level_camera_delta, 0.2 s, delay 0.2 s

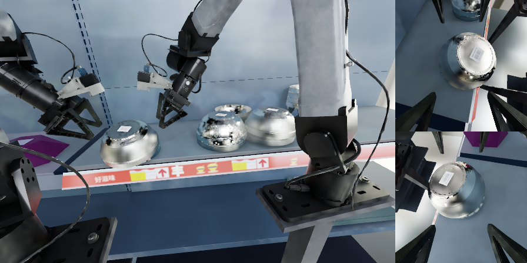R -112 156 444, -60 77 -22, -30 4 95, 92. L -281 154 391, 62 76 17, 30 -3 -95, 91. Camera 244, -2 41 91, 100 5 0

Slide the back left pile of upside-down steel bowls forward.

R502502485501500499499 L500501486500500500502
